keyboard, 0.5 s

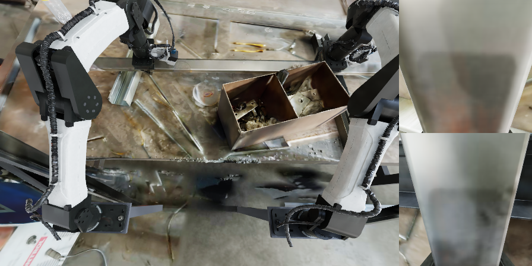R 443 509 464, 0 98 17, -2 17 -98, 48. L -190 506 475, -2 98 19, -2 19 -98, 47. Camera 551, 0 93 37, 100 0 0

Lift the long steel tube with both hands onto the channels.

R> z32 L> d1 r3 w3 i1 z33
